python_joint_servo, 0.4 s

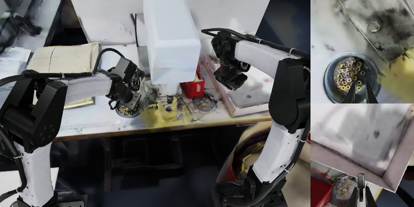R joints 6 107 83 -58 23 62, 382 -334 109, 17 -36 -92, -85 -53 6, 11. L joints -33 117 78 -27 3 3, 389 50 39, 33 -26 -91, -60 -80 1, 15. Camera -112 12 716, 58 -6 -81, -9 -100 1
right.servo_j([0.098, 1.864, 1.443, -1.015, 0.394, 1.078])
right.gripper.move(0.011)
left.servo_j([-0.582, 2.038, 1.357, -0.465, 0.045, 0.053])
left.gripper.move(0.015)

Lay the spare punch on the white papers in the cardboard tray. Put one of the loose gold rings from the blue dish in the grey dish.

right.servo_j([-0.155, 2.021, 1.643, -1.040, 0.424, 1.167])
right.gripper.move(0.007)
left.servo_j([-0.592, 2.175, 1.459, -0.551, 0.014, 0.003])
